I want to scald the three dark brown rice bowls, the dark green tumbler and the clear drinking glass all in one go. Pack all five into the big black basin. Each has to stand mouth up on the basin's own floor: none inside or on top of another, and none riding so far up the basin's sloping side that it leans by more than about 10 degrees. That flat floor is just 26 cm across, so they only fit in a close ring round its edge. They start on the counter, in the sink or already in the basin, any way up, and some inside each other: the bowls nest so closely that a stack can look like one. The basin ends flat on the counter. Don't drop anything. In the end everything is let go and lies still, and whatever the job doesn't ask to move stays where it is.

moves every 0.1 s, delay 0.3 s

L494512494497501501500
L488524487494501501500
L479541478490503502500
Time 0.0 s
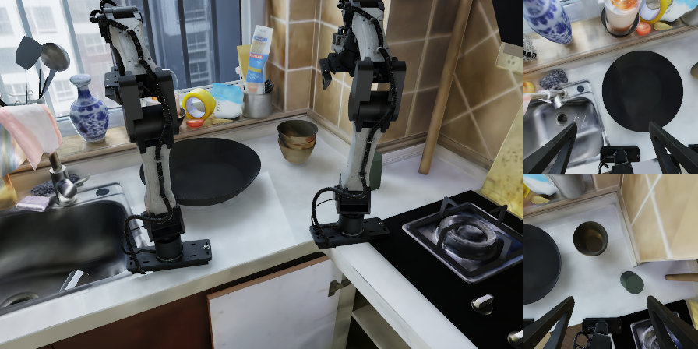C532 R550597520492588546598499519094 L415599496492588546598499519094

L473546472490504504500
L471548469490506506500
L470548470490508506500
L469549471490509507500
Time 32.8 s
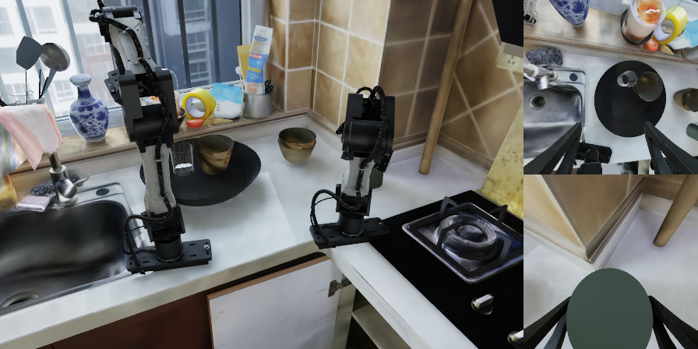C532 R580656518543565563582501443093 L414599496493588546585482549082

R500504500
R500504499
R499504499
hold
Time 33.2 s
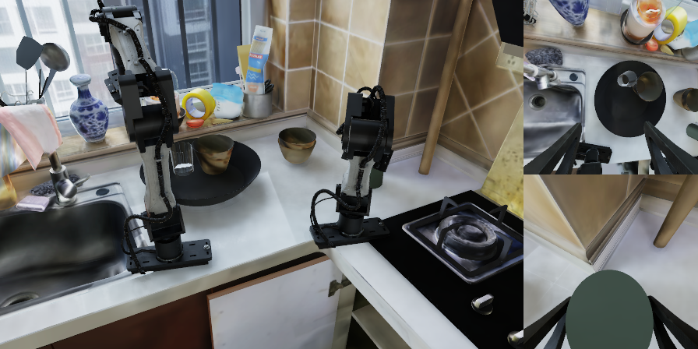C532 R580656518543564564582501443093 L414599496493588546585482549082

hold
hold
hold
hold
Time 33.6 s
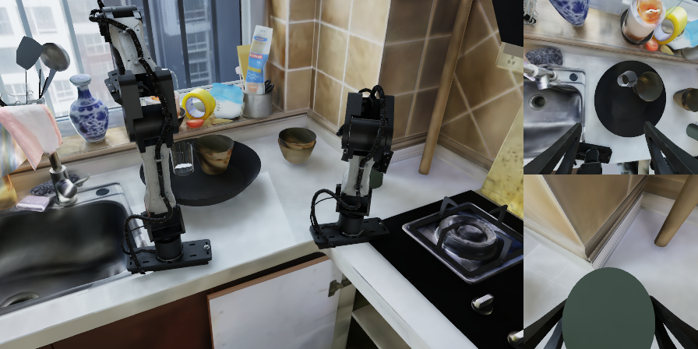C532 R580657518542564564583500444093 L414599496493588546585482549082

hold
R500500500500500500492
R500500500500500500492
R500500500500500500484
R500500500500500500492
R500500500500500500492
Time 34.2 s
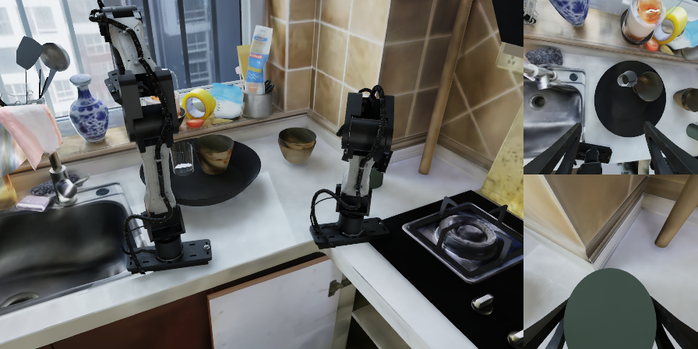C532 R580657518542564564583500445090 L414599496493588546585482549082

R500500500500500500492
R499487501500499501490 L509497504505505498500
R497475501500499502490 L518493508509509496500
R488463504501496509490 L528489513514514494493
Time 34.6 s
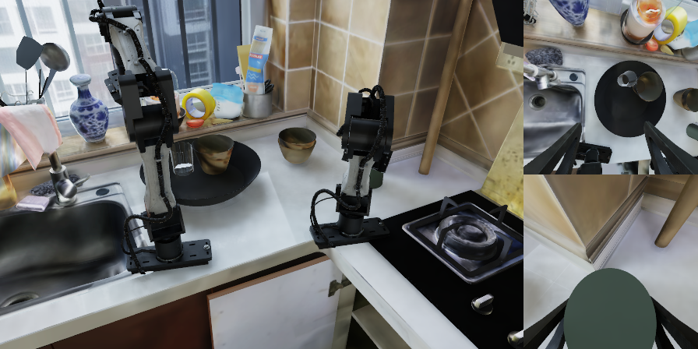C532 R580657518542564564583500445089 L414599496493588546585482549082

R481452508502494514490 L537486515518519493493
R471450512503492520490 L543482516520522492491
R463457510502491524490 L544480518521523492495
R455464508500491527490 L544479519522523491493
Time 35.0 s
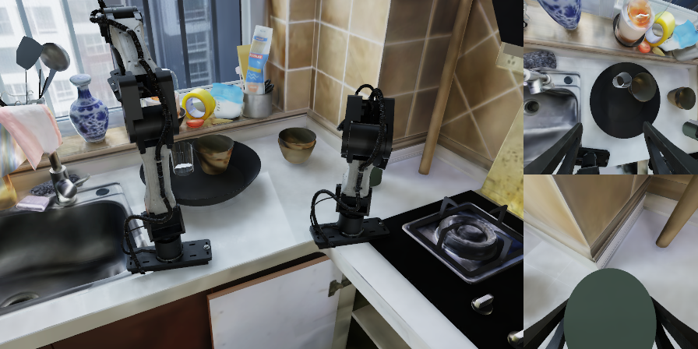C532 R578652519538566564585503447089 L417597498498585552587476543077

R449465508499490529490 L544480519522523491495
R445463510500489529490 L544479518523524491493
R444462510500489529490 L544476517523524492495
R443461508499490529490 L544474516524524492493
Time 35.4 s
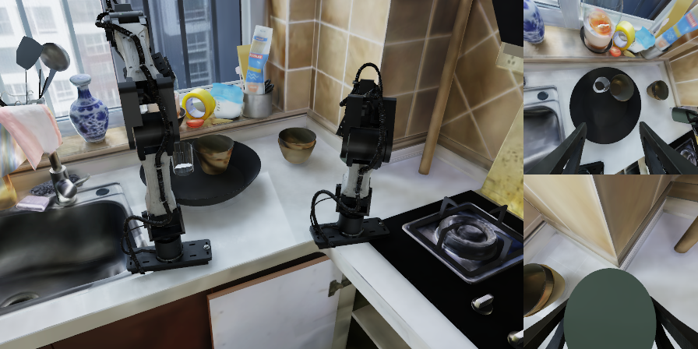C532 R569639523520570569587521454089 L428593503514575565591464522068

R443458508499490530490 L544473515524524492495
R443455508499490530490 L543473514524525492492
R444454507499490530490 L542472513524525492495
R443453507499489530490 L542471511525525492493
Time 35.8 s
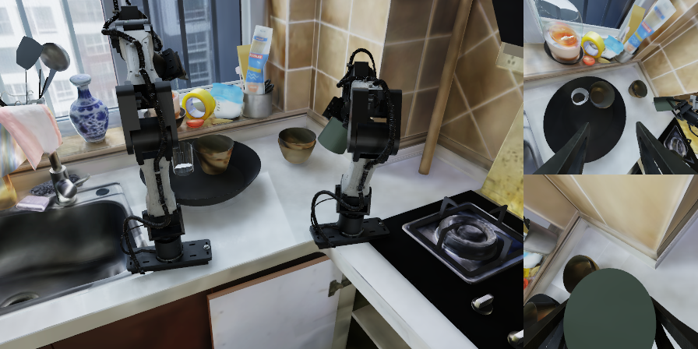C532 R554630527494571570583542465089 L439589508533561572589455497059

R443452506499489530490 L542472510525525492495
R443450506499489529490 L542471508524525491493
R443447505499488529490 L541470507524524491495
R444445505499488529490 L540470506523524491493
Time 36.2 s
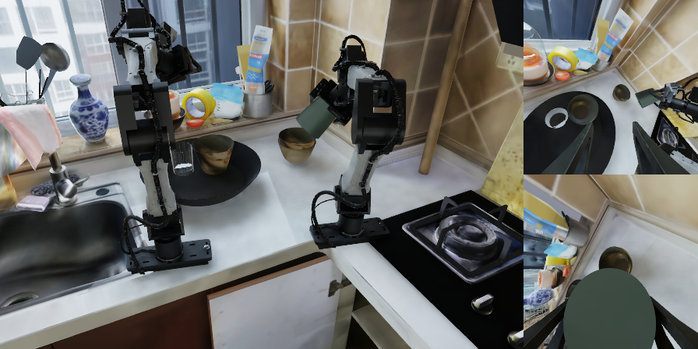C532 R539619531469567568573562472089 L449584514552544573582451471050

R445443506500488530490 L539474507522524491495
R445440507501488530490 L537476507521525491493
R445436508502487530490 L537478506520525491495
R446432508502487530490 L533479503518523492494
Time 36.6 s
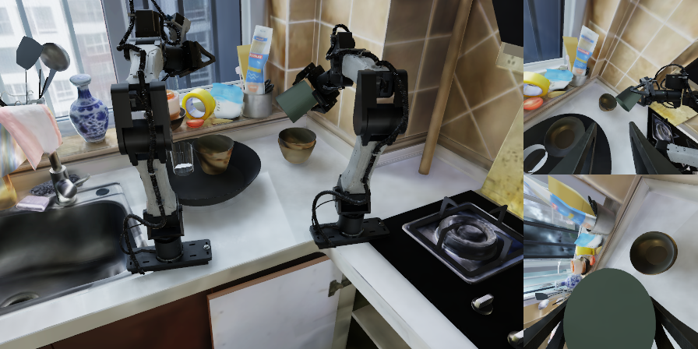C532 R523608534446558561558578477089 L460577517569524568570455445042

R447429507503486529490 L530480499517521494500
R448428506503486529490 L520485496512515496500
R449428505503485529490 L513492494508510497500
R456433503503487526490 L508497494504506498500
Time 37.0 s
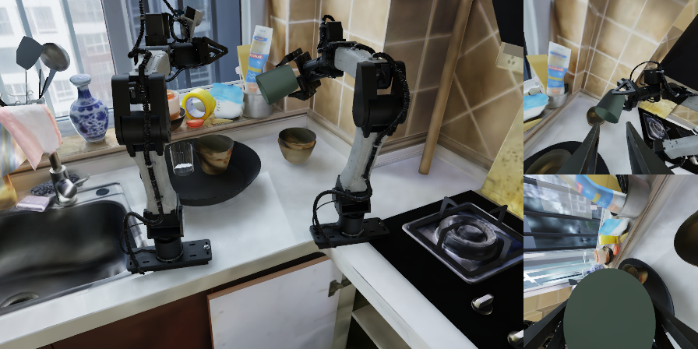C532 R508597537427543554539590480089 L470572521583508555554461425034

R463438501503488523490 L506501495501505499500
R476450498503491517490 L505504495500504499500
R486460496504494511490 L505505496499504499500
R492468495504496507490 L504505497499503499500
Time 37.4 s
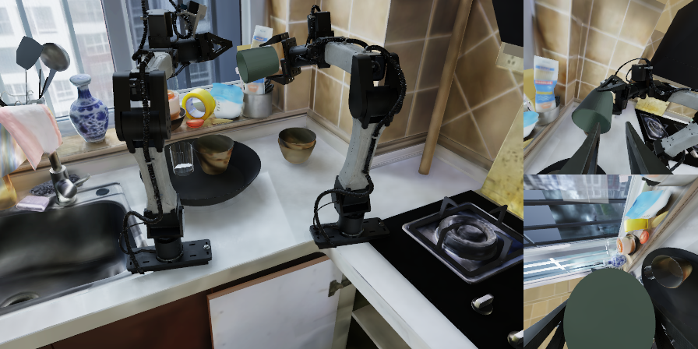C532 R494584541414525545519596481089 L473568521587501550547468418033

R494472494505497505490 L503503498
R494474495505497504490 L501501499
R494476495505497504490
R495479495504497503490
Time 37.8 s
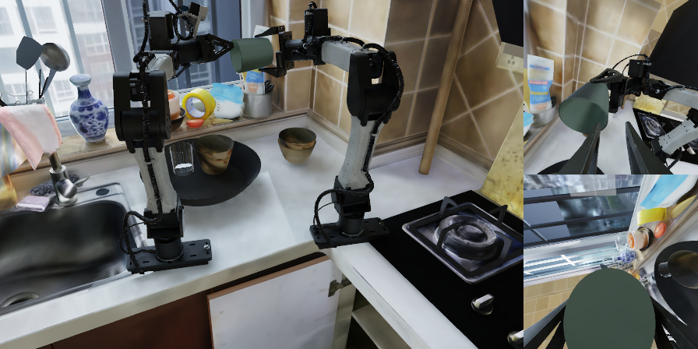C532 R491579542411518542511598481089 L474569520588500547544467417033

R497488497503498502490
R499496498
hold
R500502500
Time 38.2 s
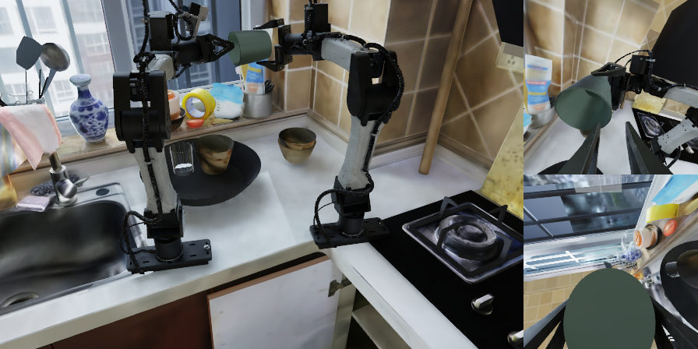C532 R489574541409513540508599485089 L474569520589500546544467416033

R500502500
R500502500
R501502500
R501502500
R501502501
R501502501
R501502500
R501502500
R501502500 L509499505
R501502500 L515498509
R500502500 L516498510
R500502500 L513495513500497500500
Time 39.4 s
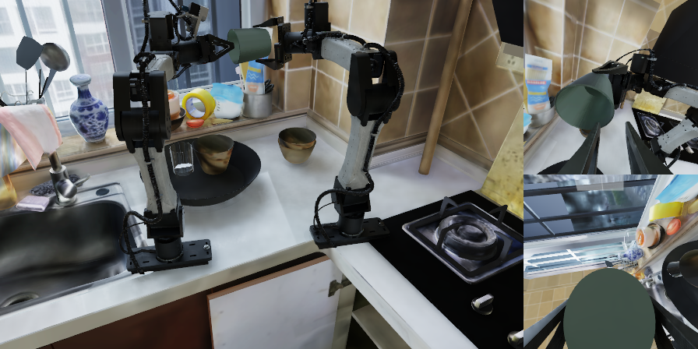C532 R489573540409512540507599486089 L474569520589500546543467416033

L510490512502496500500
L509486510503496500500
L507486509503496500500
L505487509503496500500
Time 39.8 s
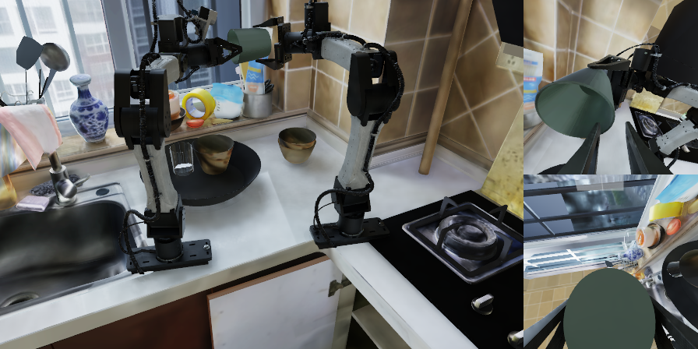C532 R489573540409512540507599486089 L480572522590502544541464416033

L506488509503497500500
R501502501 L506488509503497500500
L506487508503497499500
L504487508503497499500
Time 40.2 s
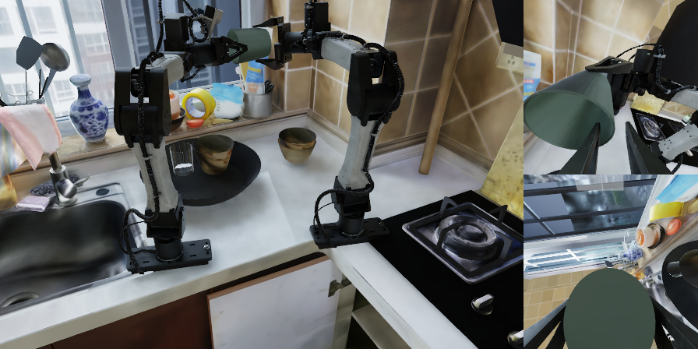C532 R489573540409512540507599486089 L483571523590502545542465417033

L502486506504498499500
L500485506504498500500
L500483504505498500500
L499483503505498500500
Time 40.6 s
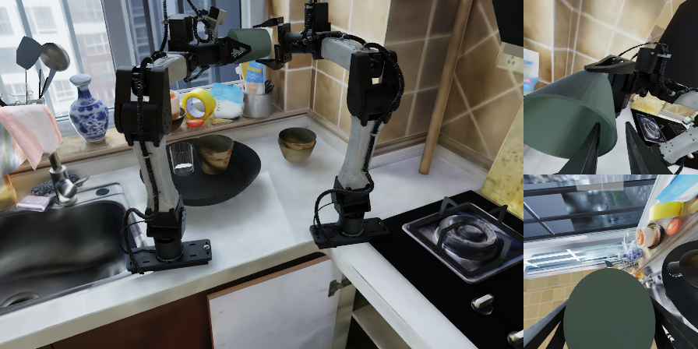C532 R489573540409512540507599486089 L485572524589502545542463417033

L499485503505498500500
L499486503504498500500
L500488502504498500500
L500494502
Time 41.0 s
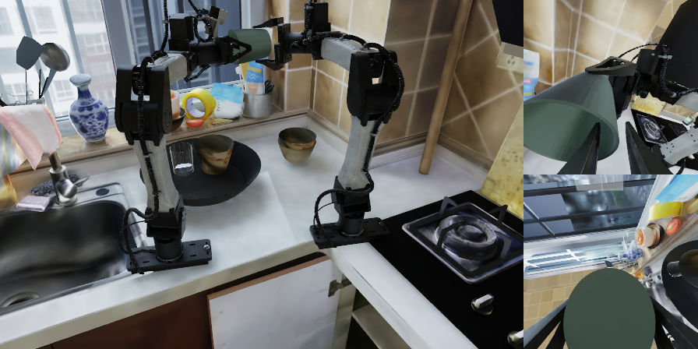C532 R489573540409513540507599486089 L485572525589502545543464417033

hold
hold
hold
hold
